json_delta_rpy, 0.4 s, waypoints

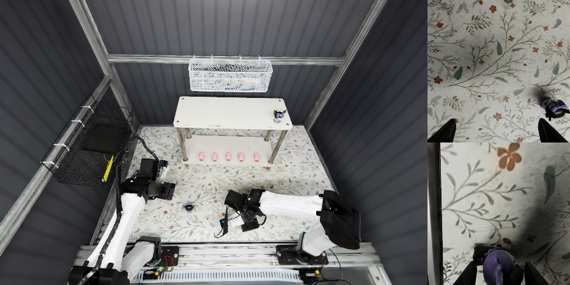R 121 -79 33, 0 0 -100, 97 24 0, 48. L 231 277 143, 41 -9 -91, -22 -98 0, 82. Camera -118 70 885, 64 -1 -77, -1 -100 1

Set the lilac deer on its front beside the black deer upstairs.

{"right": {"position": {"x": 0.1, "y": 0.3, "z": -0.7}, "rotation": {"roll": 0.1, "pitch": 0.0, "yaw": 0.4}, "grip": 0.30}, "left": {"rotation": {"roll": -0.1, "pitch": 0.1, "yaw": -0.1}}}
